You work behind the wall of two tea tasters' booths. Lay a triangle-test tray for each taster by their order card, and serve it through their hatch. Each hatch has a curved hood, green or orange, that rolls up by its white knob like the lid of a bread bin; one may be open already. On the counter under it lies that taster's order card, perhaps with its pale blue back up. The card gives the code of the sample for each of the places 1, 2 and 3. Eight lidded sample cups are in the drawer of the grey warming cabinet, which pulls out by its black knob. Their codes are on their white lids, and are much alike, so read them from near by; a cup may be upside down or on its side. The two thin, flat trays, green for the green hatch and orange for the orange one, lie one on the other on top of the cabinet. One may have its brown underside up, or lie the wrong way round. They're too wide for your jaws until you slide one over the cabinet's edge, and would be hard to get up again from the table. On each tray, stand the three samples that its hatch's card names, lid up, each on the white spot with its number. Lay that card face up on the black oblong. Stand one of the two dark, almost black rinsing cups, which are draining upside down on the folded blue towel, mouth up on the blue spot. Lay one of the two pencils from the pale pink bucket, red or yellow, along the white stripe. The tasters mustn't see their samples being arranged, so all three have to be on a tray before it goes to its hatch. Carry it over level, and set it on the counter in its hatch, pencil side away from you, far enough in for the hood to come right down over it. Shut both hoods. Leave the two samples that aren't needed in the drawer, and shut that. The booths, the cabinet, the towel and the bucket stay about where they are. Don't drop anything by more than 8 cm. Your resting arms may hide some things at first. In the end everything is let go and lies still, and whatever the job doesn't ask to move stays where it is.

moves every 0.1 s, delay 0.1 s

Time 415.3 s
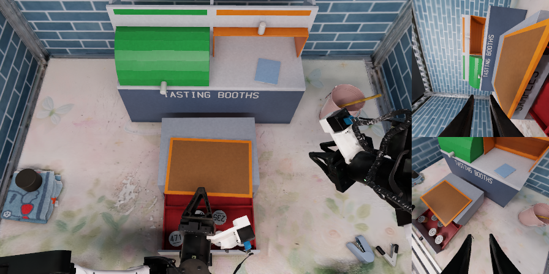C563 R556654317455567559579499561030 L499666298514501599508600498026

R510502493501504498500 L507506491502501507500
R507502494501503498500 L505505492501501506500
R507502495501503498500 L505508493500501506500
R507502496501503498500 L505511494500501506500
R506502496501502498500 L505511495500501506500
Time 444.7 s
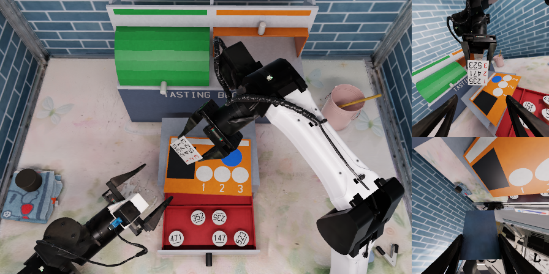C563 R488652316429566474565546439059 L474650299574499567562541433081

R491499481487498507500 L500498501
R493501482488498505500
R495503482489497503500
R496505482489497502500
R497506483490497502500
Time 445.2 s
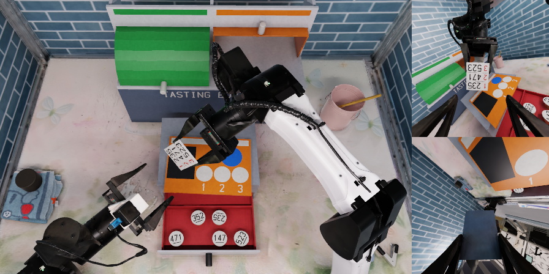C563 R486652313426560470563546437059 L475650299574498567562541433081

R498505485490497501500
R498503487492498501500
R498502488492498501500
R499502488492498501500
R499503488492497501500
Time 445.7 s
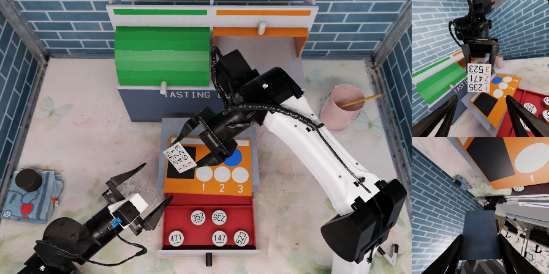C563 R485652312426559469562545436059 L475650299574498567562541433081

R500504489493498501500
R500504491495498500500
R501503495496499499500
R501499498
hold
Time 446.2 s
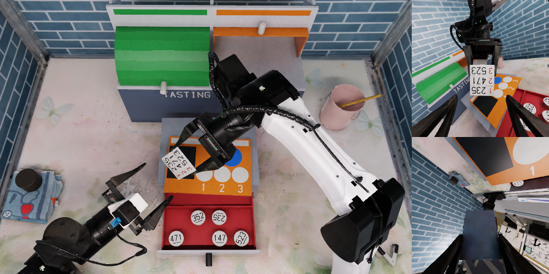C563 R485653309426556464563542435059 L474650299574498567562541433081

hold
R499499502
R499500503
R499501502
R500502502
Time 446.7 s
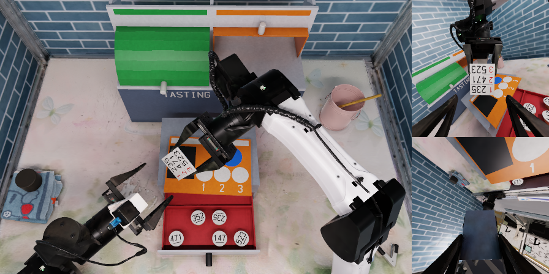C563 R485652309426556464563541434059 L474650299574498567562541433081

R500503502
R500503502
R500503502
R500503502
R500503502
R500503502
R499503501
R499502501
R500502501
R500502501
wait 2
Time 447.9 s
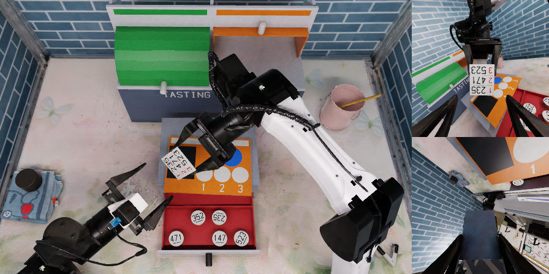C563 R485653309426556463563542435059 L474650299574498567562541433081

hold
L502497503501500499500
L505494506503500498500
L511495512504500498500
L513494515505501497500
L512492515505501497500
L510489512506501497500
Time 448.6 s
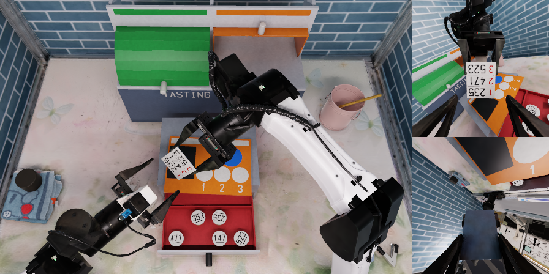C563 R485653309426556463563541435059 L478653304574501568561541432081

L509486508506501496500
L509485506506501496500
L508483505506501496500
L507484504506501497500
L507483503505501497500
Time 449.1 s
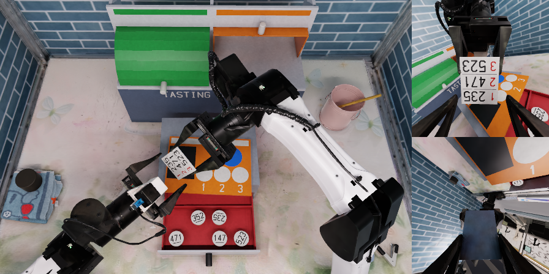C563 R485653309426556464563541435059 L481657308574503568561540432081

L506484503505501498500
L506486503504501498500
L505484502504501498500
L505482501505501497500
L504480500505501497500
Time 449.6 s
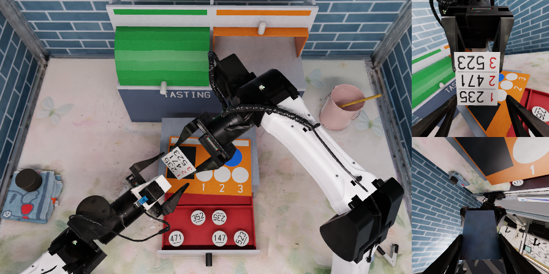C563 R485653309426556464563541435059 L482659309573504568561540431081

L504480500505501497500
L504481500505501497500
L504481500505501497500
L503484500504501498500
L502490500503501499500
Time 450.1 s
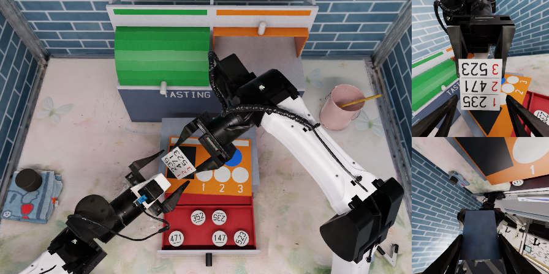C563 R485653309426556464563541435059 L482656309574501568562540432081

L501495499
L501499498
hold
hold
hold
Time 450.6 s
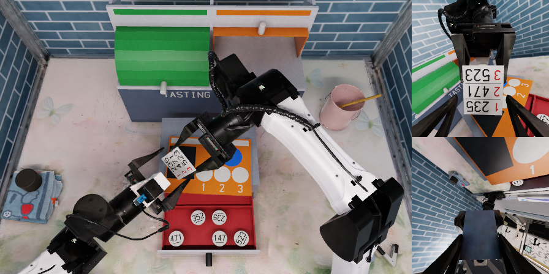C563 R485653309426556464563541435059 L483654309574499567562542433081

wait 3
L500501500500500500495
L500501500500500500495
L500501500500500500494
L500501500500500500494
L500501500500500500494
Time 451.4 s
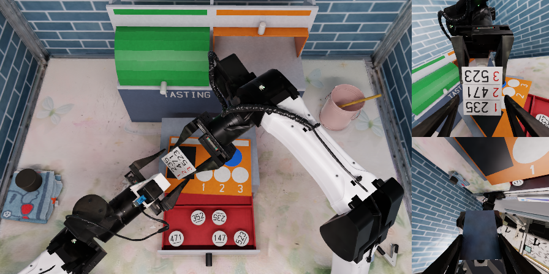C563 R485653309426556464563541435059 L483653309574499567561542433074

L500501500499500500494
L500502500499500500494
L500502500499500500494
L500502500499500500494
L500502500499500500494
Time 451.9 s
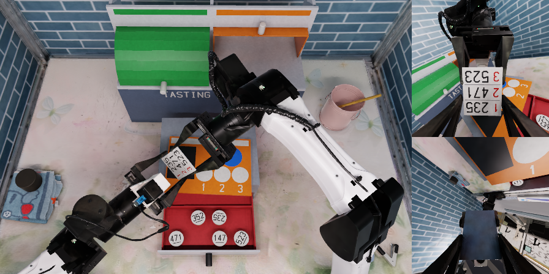C563 R485653309426556464563541435059 L483653309574499567561542433063

L500502500499500500494
L499502500499499500494
L499502500499499500495
L499502500499499500495
L499502501500499500507
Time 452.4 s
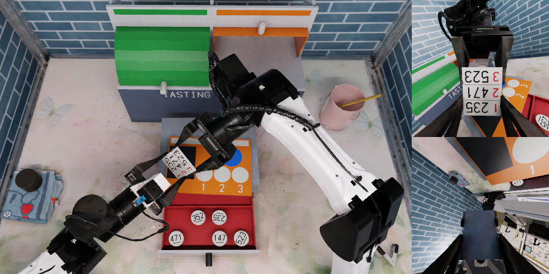C563 R485653309426556463563541435059 L483653309574499567561542433059

L499502501
hold
hold
hold
hold
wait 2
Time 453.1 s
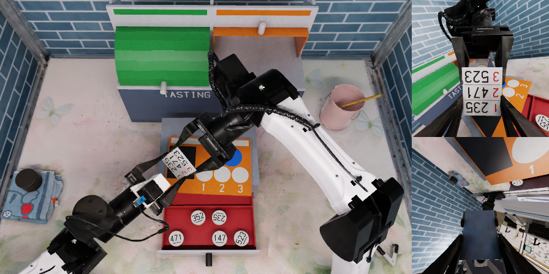C563 R485653309426556463564541435059 L483653309574498567561541433059

hold
hold
R500500500500500501517
R500500500500500500517
R500500499500500500510
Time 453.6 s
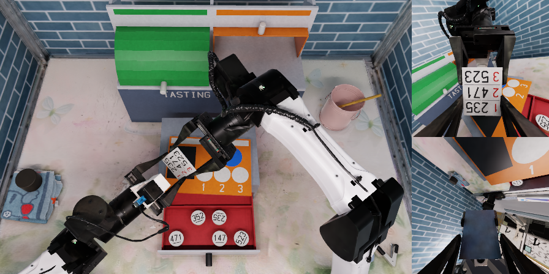C563 R485653309426556463564541435070 L483654309574499567562541433059

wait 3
R505498501
R510498503500499500500
R518496505499498500500 L499503502496498501500
R526493509498497500500 L498508504492495502500
R524493512503496500500 L496514506486490503500
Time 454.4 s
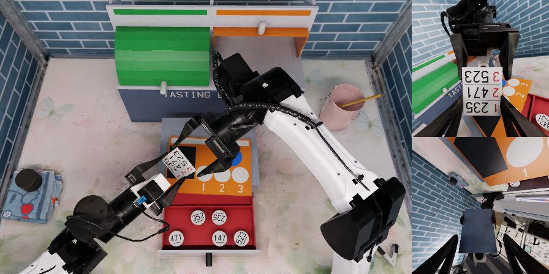C563 R488652310426557463564541434075 L483655309573500568562541433059

R519498511507496500500 L495515507482487502500
R519502507513494499500 L493514508480484502500
R522503508519493498500 L491515509478482502500
R526501507524492497500 L490515508477481502500
R531498507527492497500 L490517508476481503500
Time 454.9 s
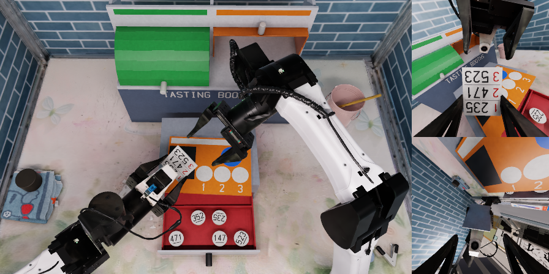C563 R496653316428561467566547442075 L482660312563518576570530435059

R532493506529491498500 L490518506476481503500
R531491506531491498500 L491518505476482503500
R531493507531491498500 L491517503476482503500
R531495508531491497500 L491516502476482503500
R531494509531491498500 L491515500476482502500
